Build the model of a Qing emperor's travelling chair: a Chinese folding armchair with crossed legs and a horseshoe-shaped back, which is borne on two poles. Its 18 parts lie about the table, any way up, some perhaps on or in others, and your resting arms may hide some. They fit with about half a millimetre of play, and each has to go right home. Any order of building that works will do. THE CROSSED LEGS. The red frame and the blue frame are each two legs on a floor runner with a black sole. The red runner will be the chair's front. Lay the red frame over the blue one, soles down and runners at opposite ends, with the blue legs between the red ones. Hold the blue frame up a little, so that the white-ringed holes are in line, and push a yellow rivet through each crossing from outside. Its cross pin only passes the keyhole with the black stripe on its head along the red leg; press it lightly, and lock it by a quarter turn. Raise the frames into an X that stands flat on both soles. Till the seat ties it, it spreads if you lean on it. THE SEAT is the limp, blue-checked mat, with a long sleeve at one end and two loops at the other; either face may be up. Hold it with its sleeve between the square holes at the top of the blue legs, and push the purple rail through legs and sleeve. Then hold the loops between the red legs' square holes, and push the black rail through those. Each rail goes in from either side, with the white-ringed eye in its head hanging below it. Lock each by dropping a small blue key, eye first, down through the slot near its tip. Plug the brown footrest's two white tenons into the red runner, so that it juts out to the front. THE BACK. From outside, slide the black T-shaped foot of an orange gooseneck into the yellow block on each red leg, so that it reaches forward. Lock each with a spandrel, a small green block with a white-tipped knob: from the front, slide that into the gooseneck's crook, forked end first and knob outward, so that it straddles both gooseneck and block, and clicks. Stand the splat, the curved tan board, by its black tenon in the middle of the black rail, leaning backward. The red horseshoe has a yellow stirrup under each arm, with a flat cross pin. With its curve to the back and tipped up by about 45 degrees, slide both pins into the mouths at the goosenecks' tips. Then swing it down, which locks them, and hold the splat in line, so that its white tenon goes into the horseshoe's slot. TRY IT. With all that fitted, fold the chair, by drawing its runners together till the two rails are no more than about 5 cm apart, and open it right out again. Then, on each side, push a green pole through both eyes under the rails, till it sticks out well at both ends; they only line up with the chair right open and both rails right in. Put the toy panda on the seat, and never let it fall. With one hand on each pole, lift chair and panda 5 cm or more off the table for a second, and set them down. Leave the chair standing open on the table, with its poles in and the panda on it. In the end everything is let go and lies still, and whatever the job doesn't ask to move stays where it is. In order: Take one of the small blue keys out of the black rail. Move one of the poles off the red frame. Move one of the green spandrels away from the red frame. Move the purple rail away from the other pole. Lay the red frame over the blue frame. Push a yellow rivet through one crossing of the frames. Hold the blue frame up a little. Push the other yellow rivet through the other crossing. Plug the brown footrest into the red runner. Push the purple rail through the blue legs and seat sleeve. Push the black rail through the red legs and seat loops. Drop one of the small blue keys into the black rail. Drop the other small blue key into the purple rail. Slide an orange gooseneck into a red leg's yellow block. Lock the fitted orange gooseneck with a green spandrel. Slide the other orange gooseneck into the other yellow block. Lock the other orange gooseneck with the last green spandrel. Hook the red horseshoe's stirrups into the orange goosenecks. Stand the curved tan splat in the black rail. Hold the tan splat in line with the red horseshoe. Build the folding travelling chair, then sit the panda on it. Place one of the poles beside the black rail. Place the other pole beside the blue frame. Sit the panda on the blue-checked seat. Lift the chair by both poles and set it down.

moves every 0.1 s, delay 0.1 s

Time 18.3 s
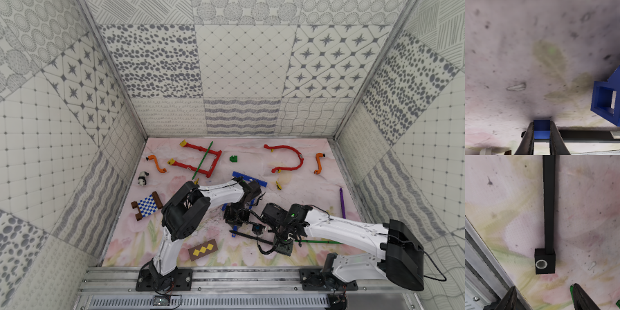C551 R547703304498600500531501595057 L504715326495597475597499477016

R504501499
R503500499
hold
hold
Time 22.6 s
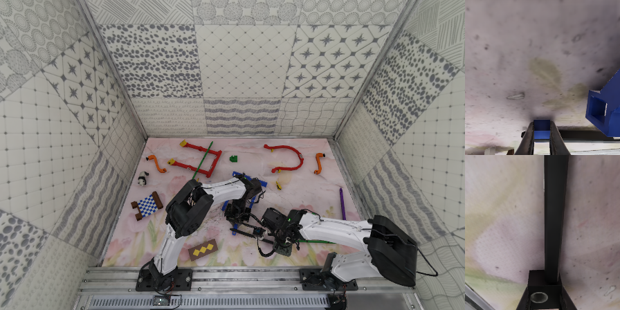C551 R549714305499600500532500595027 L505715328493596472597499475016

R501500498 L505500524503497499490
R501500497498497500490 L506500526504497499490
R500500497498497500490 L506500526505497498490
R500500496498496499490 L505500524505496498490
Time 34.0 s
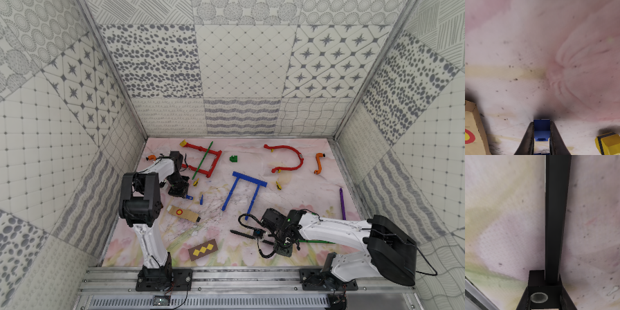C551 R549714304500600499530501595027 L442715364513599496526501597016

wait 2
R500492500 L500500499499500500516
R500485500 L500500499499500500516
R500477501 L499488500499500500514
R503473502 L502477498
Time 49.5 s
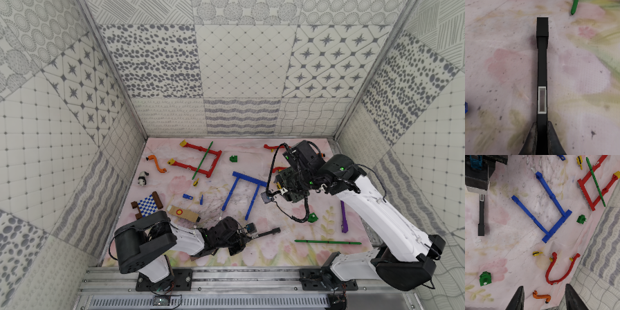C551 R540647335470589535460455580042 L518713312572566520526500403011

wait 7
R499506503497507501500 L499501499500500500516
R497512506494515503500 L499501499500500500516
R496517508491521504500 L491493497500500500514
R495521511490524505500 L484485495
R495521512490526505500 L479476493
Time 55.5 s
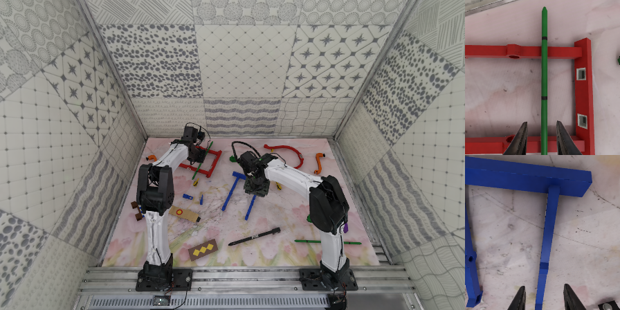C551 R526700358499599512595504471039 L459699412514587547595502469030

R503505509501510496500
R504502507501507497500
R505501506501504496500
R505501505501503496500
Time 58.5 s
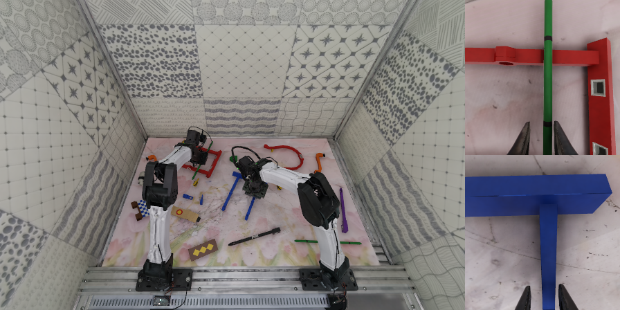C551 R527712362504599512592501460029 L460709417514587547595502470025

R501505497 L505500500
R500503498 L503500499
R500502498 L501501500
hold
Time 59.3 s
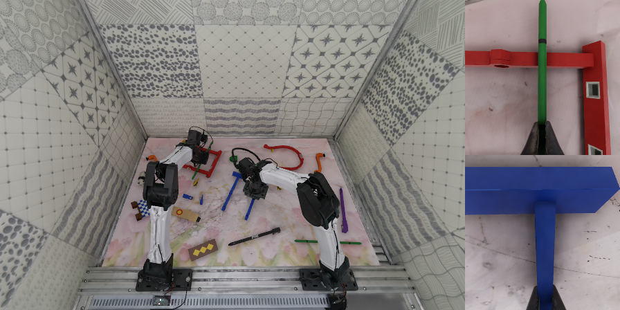C551 R527714361504599512592501461012 L461709417514587548595501469008

R499499500500500501488 L500500500500500500492
L499500500500500500492
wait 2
R500489500 L499490500
R500479500 L499480500
R500469500 L500470500
R499460500 L499465498
R498463502 L499473496
R497468506505500501490 L499481493
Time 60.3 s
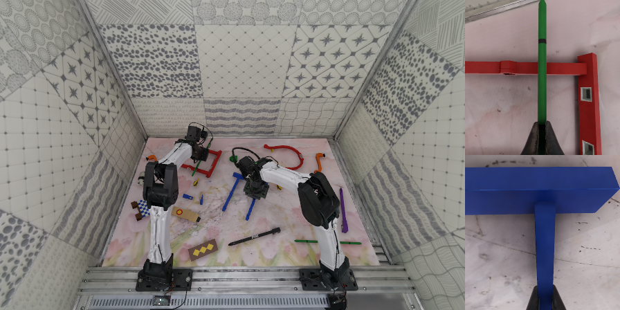C551 R528711359505600507592498461012 L461703418514586548595501469008

R497474507506500502490 L499486493
R497476508506500502490 L499486495
R495476510507501502490 L500485497
R495476510507500503490 L500485497
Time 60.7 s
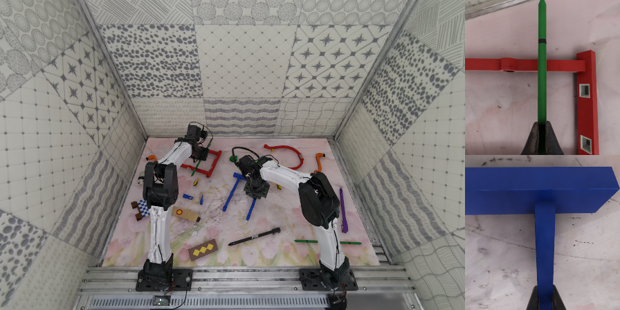C551 R528710358506600505592497461012 L461703417514587546595501469008

R495477510507501503490 L500485499
R498482509506501502490 L500485500
R499490506504501500490 L500488501
R501499503 L500494501
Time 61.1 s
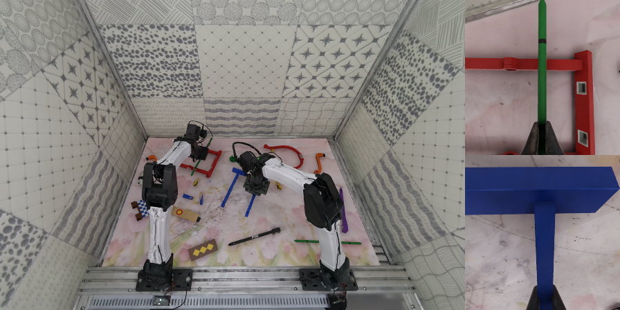C551 R527704361502599511592502461012 L461700417514587547595501469008

R502504500
R502505500 L500503499
R501505500 L500503499
R500505500 L500503499
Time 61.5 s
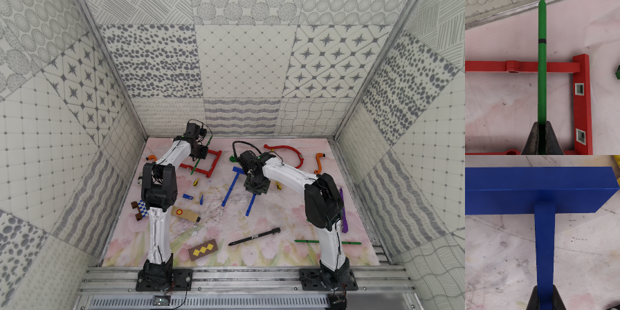C551 R528703361504599511592501461012 L461699417514587548595501469008

R500505500 L500503499
R500505500 L500503499
R500504500 L500503499
R500504500 L500503499
R500504500 L500502499
R500504500 L500503499
R500504500 L500502500
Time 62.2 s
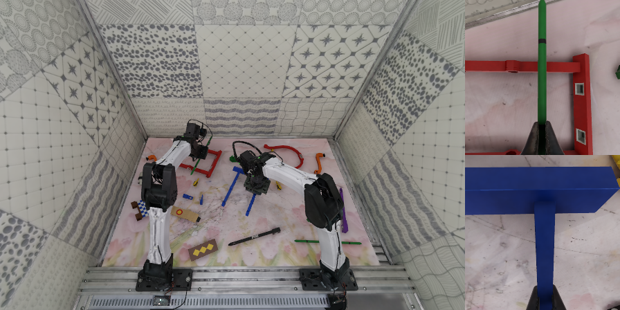C551 R528703361504599511592501460012 L461699417514587548595501469008

R500503500
hold
hold
hold
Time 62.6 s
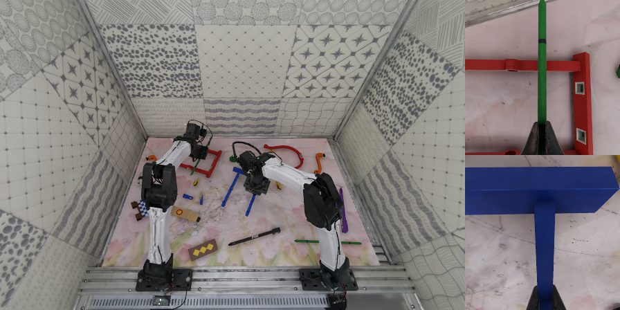C551 R528704361504599511592501460012 L461699417514587547595501469008

R492503501500492500490 L496497489497493499492
R484505502500484500490 L491494478495487498492
R476507504501477500490 L487490467492481497492
R470505505501473501490 L485485464492478497492
R466503504502470502490 L484483463492476497492
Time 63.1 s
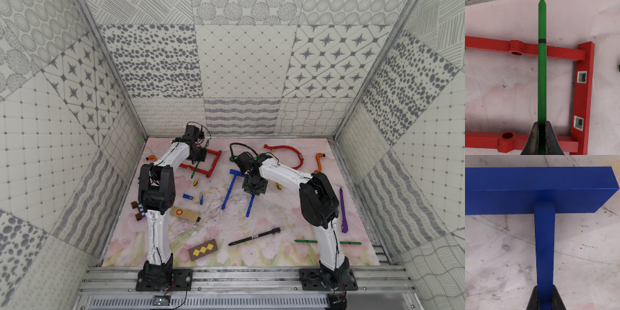C551 R525707362504599511596499471012 L459698411511589544598498480008

R467502505502470502490 L483488461491475498492
R476500503501478502490 L483492458490474498492
R483498501501485502490 L482494457489474499492
R490496499500492502490 L482494456489474499492
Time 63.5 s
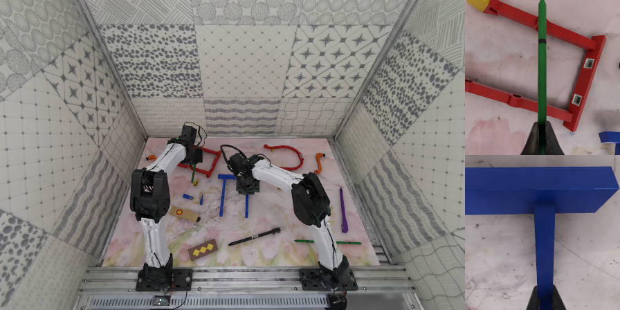C551 R518709363502599513600499494012 L454693401504591541600494504008

R492495499500495503490 L481492456490474500492
R492495499500496503490 L481493455491473500492
R492495499500496503490 L480493454491473501492
R492495499500497503490 L480494454491473502492
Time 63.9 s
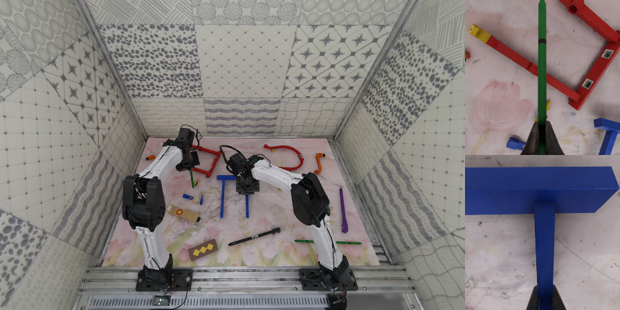C551 R518709363502599513600499498012 L449689389497594535595493529008

R493496499500498503490 L480495454492473503492
R494497499 L479498453492472504492
R497498499 L479501452492472504492
R499498500 L478504452493472504492
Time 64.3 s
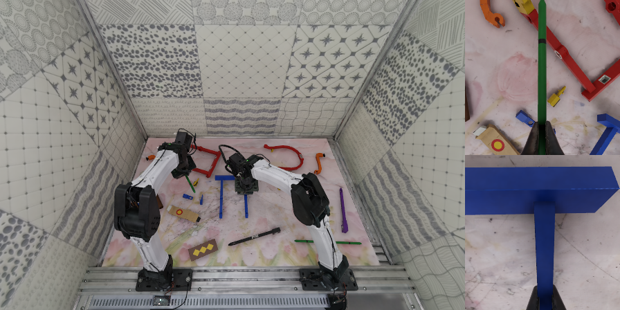C551 R516708363500599512600500500012 L445686379490595530587494550008

L478506451493472505492
L478509451493473506492
L477510452494473506492
L477514452494473506492
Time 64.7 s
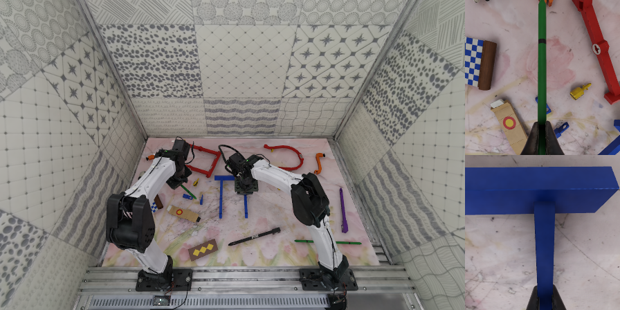C551 R516708363499599512600501500012 L439688365481596522568497573008

L477517452494472507492
L476519453495472508492
L476519452496473509492
L480513465497480508492
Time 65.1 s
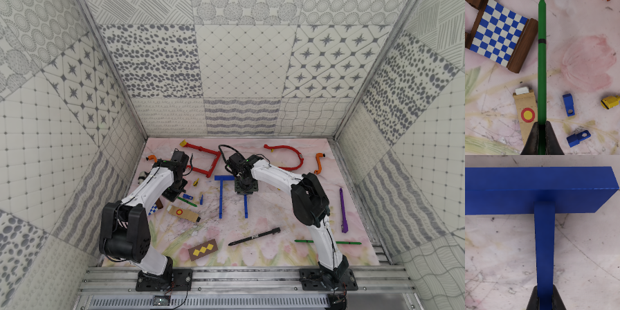C551 R515708363499599512600501500012 L434693352474596513548501588008

L480511467498480508492
L479513466499479509492
L482512468497483508492
L480512466498482509492
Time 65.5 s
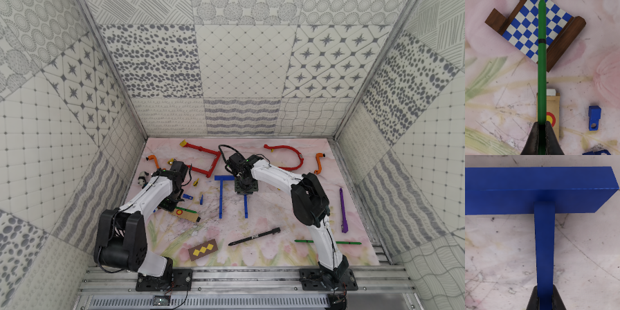C551 R515708363499599512600501500012 L430698342468594508530503595008

L479513465499480510492
L480511467498483509492
L480511467498483509492
L480510470499483509492
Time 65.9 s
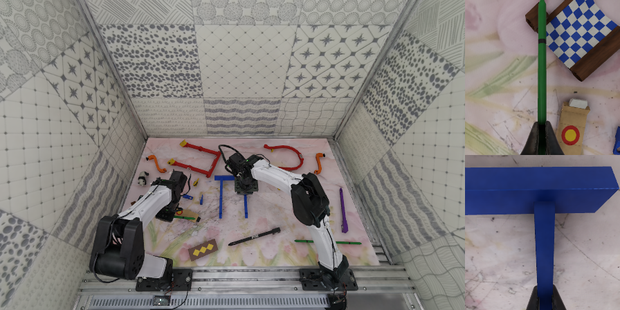C551 R515708363499599512600501500012 L427702334463593503514502599008

L480511467498483510492
L483507474497488508492
L485504478498490508492
L485504479498491507492
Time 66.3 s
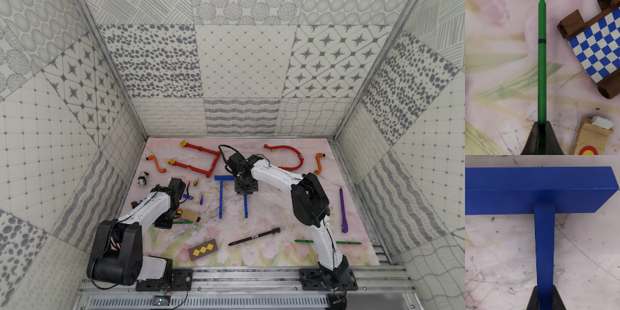C551 R515708363499599512600501500012 L424705327458591500501500600008

L486504478497491507492
L486504479496492507492
L487503481495493507492
L487503481495494507492
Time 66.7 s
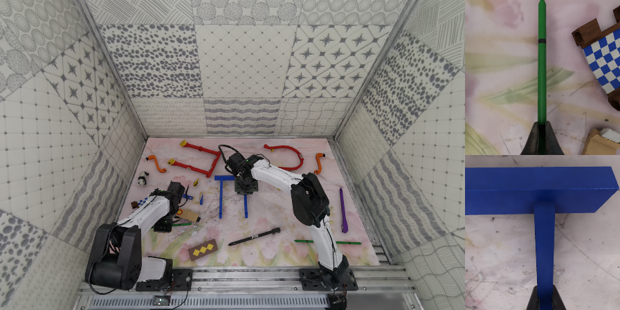C551 R515708363499599512600501500012 L422707324457590499494498600008

L488502480495494507492
L488502480495494506492
L489501482495495506492
L490500485495497505492
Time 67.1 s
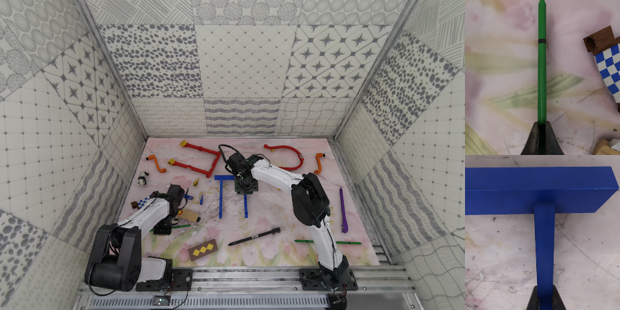C551 R515708363499599512600501500012 L421708322455589497488497599008

L491499486494498505492
L491499487494499505492
L491499487494499505492
L491499487493499505492
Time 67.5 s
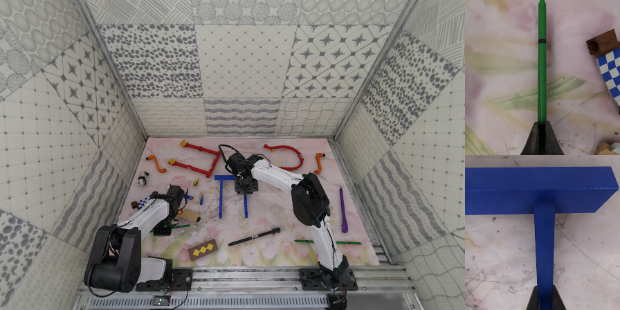C551 R515708363499599512600501500012 L420709321454589498487496599008

L493498488494499504492
L495499490494500503492
L497500492495500502492
L498500495496500501492
